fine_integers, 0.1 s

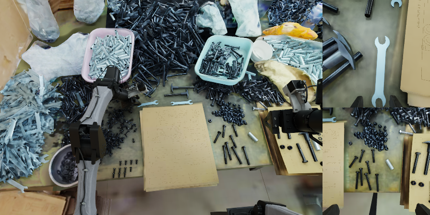R 275 -351 308, 44 2 -90, -1 -100 -2, 92. L 546 131 44, 13 -61 -78, -98 -17 -3, 33. Camera 46 48 870, 48 -3 -88, -8 -100 -1
27538,-35146,30780,-30422,163,-7034,9200,54602,13075,4414,20096,-17069,7379,3338

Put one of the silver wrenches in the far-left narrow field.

27530,-35141,30786,-30421,160,-7034,9200,54646,13286,3295,20199,-16941,7231,3400
